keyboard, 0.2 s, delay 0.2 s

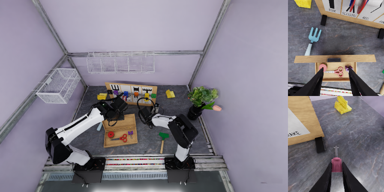R 94 831 473, 34 68 66, 91 -5 -42, 23. L -194 706 389, -6 91 41, 99 1 12, 58. Camera 886, -1 77 63, 100 1 0

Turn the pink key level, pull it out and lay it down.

R> a1 f7 x7 L> a7 f18 s17 q3
